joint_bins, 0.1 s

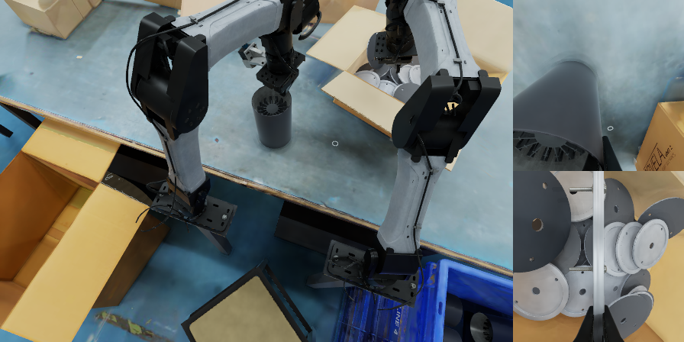R joints 18 131 134 -80 24 8, 483 -146 167, 31 -32 -90, 6 -93 35, 9. L joints -19 100 88 -72 6 -90, 321 104 146, 6 -13 -99, 94 -33 10, 5. Camera -127 4 703, 37 14 -92, 34 -94 -1

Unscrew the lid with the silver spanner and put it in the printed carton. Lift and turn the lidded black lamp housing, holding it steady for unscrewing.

128 128 128 128 128 128 0 128 128 128 128 128 128 0
